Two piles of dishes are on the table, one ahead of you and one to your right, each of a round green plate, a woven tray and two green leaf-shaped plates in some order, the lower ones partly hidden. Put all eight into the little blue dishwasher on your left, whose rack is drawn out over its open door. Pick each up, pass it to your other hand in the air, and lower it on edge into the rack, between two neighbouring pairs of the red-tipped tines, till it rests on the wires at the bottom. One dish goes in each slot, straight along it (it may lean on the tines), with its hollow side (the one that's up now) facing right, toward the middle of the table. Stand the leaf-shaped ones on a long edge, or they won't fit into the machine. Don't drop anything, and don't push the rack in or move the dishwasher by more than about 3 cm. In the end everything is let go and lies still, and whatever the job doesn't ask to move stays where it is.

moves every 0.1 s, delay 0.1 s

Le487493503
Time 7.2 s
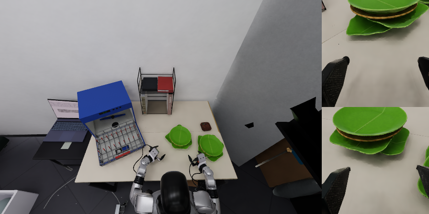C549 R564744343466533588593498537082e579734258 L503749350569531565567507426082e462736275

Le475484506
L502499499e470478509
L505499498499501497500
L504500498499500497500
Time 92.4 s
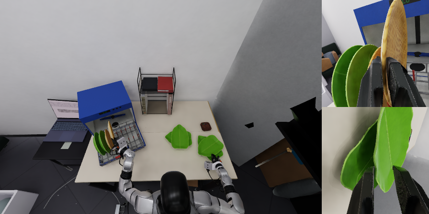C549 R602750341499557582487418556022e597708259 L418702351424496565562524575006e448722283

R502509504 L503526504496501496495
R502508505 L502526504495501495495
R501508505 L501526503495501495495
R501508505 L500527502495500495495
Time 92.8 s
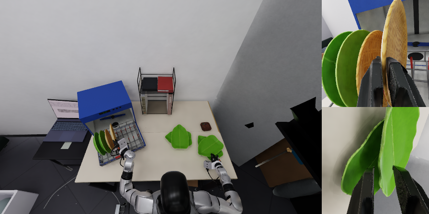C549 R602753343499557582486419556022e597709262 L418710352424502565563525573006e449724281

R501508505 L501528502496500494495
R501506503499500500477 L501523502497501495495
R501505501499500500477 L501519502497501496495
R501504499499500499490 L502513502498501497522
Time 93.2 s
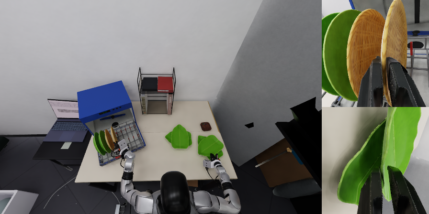C549 R601754345499557582486418556007e597711264 L417718352424509564564524573006e450726280

R502505498 L502512501497501498522
R501505497 L504510501497501498516
R500505497 L504506500
R501497497499500501496 L509503497
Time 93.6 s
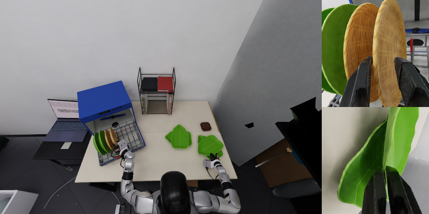C549 R601754345499556583485418555004e597711264 L417720352424511564564524573027e451727280

R502489497501500501496 L515501493499501497500
R502473498504500501496 L524496485499501496500
R500459502508500501496 L530493478499501496500
R496456511518500502496 L548494487500511495500
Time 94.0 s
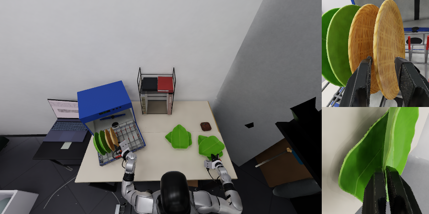C549 R602750343499556583486418556004e597709262 L421718348423511563564524573027e452728280

R495460519526501503496 L563498498500521495500
R488475523531502504496 L573504513501529492500
R482486524532502503496 L577510522501533491500
R468494524531499503496 L580513523500535489500
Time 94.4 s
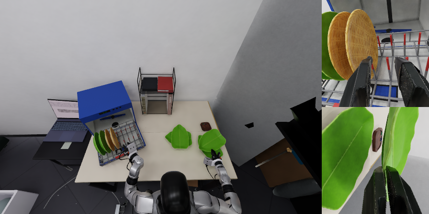C549 R599739349497529596493405529004e595713261 L441716349440514579580518557027e455731279

R460495522530497502496 L582511520501536488500
R447491520529494501496 L585507513502536487500
R439487517529492501496 L586505507502535487500
R434481512528490501496 L587501500502535487500
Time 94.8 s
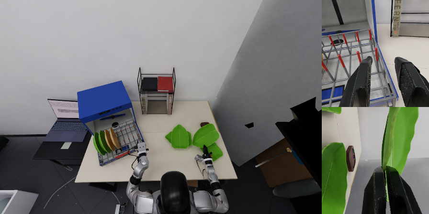C549 R583737357494492600501400492004e587727266 L466719357477517596597505522027e458732281

R433478508527489501496 L586499494502536488500
R438477503524489500496 L585496486502536488500
R443478499521489500496 L584493480503535487500
R452480496517491500496 L577491475503533487500
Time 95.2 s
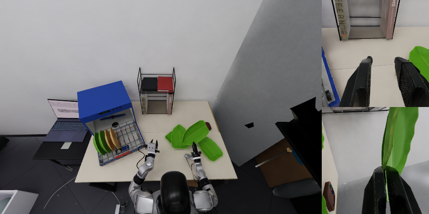C549 R562729359485462591508407463004e578734273 L494718356519513597598493482027e461733282

R458481496515491500496 L568490472502530488500
R468485496512493500496 L556490472502525490500
R474488496509494500496 L548490473501522491500
R482493497505496500496 L536492478501517493500
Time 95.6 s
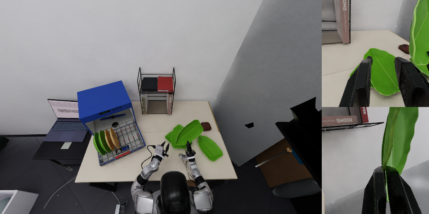C549 R551724358479448583512414450004e573736277 L514715349549505587586483452027e464734283

R487494498503497500496 L527494482500514494500
R490495499503497500496 L518496488500509496500
R490495499503497500496 L512498492499506497500
R490495499502497500496 L509499494499504498500
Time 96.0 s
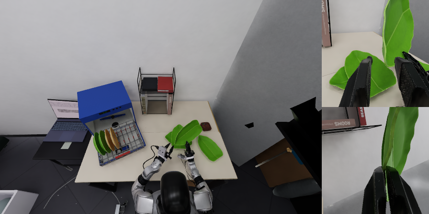C549 R550724358478447582513415448004e572736277 L521713346559502581580481442027e465735283

R491496499502497500496 L507499494499503498500
R491495499502497500496 L507499495499503498500
R491495498502497500496 L507499495498503498500
R491495498502498500496 L506500495498503498500
R491495499502497500496 L506500495498503498500
R491496499502497500496 L506500495499502498500
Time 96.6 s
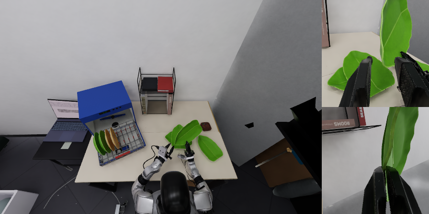C549 R549724358478447582513415448004e572736277 L521713345560502580579481442027e465734284

R491496499502497500496 L506500495499503498500
R492496499 L506500495499502498500
R492495499502498500496 L506500495498503498500
R491495499502498500496 L506500496498502498500
R491495499502497500496 L506500495498503498500
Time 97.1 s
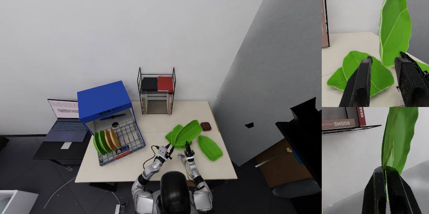C549 R549724358478447582512415448004e572736277 L522713345560502580579481442027e465735283

R491495499502497500496 L506500496499502498500
R491495499502497500496 L506500496499503498500
R491495499502497500496 L506500496499503498500
R491495499502497500496 L506500495498502498500
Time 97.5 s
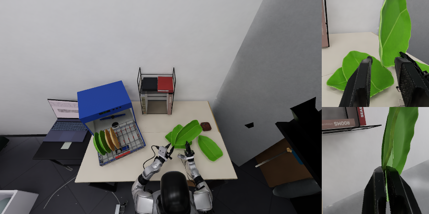C549 R549724358478447582512415448004e572736277 L522713345560501580579481441027e465735283

R491495499502497500496 L505500496498502498500
R491495499502497500496 L505500496498502498500
R492495499502497500496 L506500495499503498500
R493496499 L506500495499503498500
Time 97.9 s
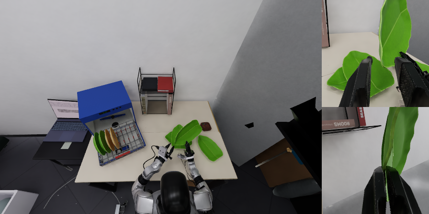C549 R549723358478446582513416448004e572736277 L522713345560501580579481442027e465735283

R495497499 L506500496499502498500
R496497499 L506500496498502498500
R496497499 L505501496498502498500
R496497499 L505501495498503499500
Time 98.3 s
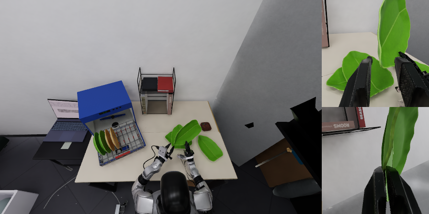C549 R548723358477446581513416448004e572736277 L522713345560501580579481442027e465735283

R496497499 L505500496499503499500
R497498499 L506500496499503498500
R497498499 L506500496499502498500
R497498499 L505500496
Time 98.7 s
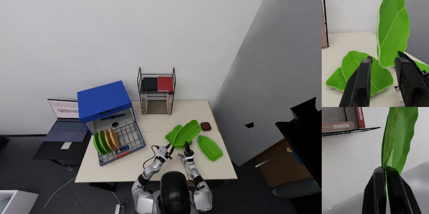C549 R548723358477446581513416448004e572736277 L522713345560501580578481441027e465735283

R498498499 L505501496498502498500
R498498500 L505501496498502498500
R498498500 L506501495498503498500
R498499500 L505501496498502498500
L505501496498502499500
R498499499 L505500496499502499500
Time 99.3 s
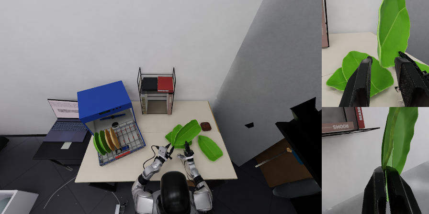C549 R548723357477446581513416447004e572736277 L522713345560501580579481442027e465735283

L505500496499502499500
L506499495499503498500
L506499495499503498500
L507497500497503498500
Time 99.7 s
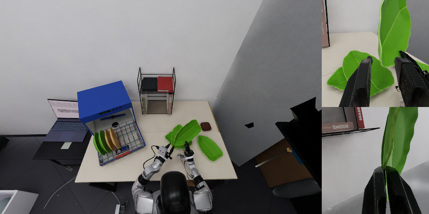C549 R548723357477445581513416447004e572736277 L522713345560502580579481442027e465734284

L508495506496504498500
L510493512493504498500
L512491515491505498500
L516494516492505497500
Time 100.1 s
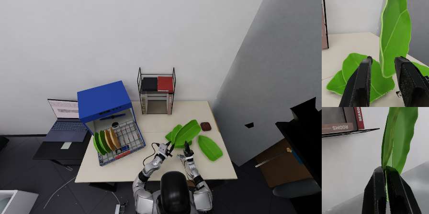C549 R547723357476445580513416447004e572736277 L523710349561503579578480441027e467732288

L518500516494504498500
L518504512496503498500
L517503509498503499500
L512503503499502499473
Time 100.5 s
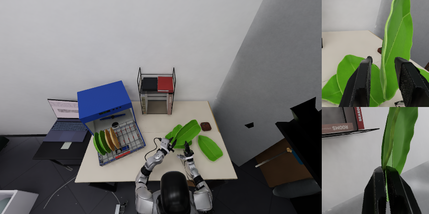C549 R547722357476445580514416447004e572736277 L527709355563506577576475440027e470729294

L509501499499502499473
L508499497500502499487
L507499497
L507499497
